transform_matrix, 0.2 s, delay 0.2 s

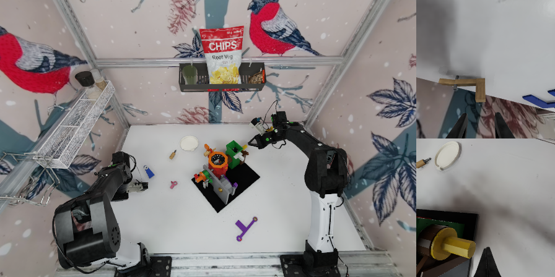R 516 -161 90, 27 66 -71, 67 -65 -36, 0. L 259 468 65, 2 52 -86, -95 -25 -17, 30. Camera -51 62 798, 65 0 -76, -1 -100 -1
right matrix: 0.697 0.666 0.265 0.516 0.375 -0.654 0.657 -0.161 0.611 -0.359 -0.705 0.090; gripper: 0.000
left matrix: 0.305 -0.952 0.017 0.259 -0.819 -0.253 0.515 0.468 -0.487 -0.171 -0.857 0.065; gripper: 0.030

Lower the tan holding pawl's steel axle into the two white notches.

right matrix: 0.698 0.666 0.264 0.516 0.375 -0.653 0.658 -0.161 0.611 -0.360 -0.705 0.090
left matrix: 0.317 -0.949 0.009 0.260 -0.810 -0.265 0.523 0.482 -0.493 -0.173 -0.852 0.048; gripper: 0.031
